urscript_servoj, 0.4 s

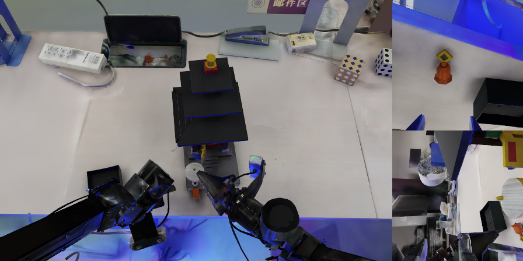R joints 49 79 24 48 0 85, 268 -8 174, 66 74 -13, -4 -14 -99, 26. L joints -44 86 54 -41 -22 123, 268 137 72, 42 8 -90, -29 95 -5, 39. Camera 0 -2 862, 48 1 -88, -1 -100 -1
servoj([0.8521, 1.3796, 0.4196, 0.8358, -0.0084, 1.4840]) # right
rq_move(179) # right
servoj([-0.7600, 1.5050, 0.9457, -0.7133, -0.3808, 2.1398]) # left
rq_move(143) # left

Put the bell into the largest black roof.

servoj([0.8524, 1.3788, 0.4234, 0.8424, -0.0149, 1.4837]) # right
rq_move(178) # right
servoj([-0.7899, 1.5416, 0.9166, -0.6644, -0.3863, 2.1817]) # left
rq_move(146) # left
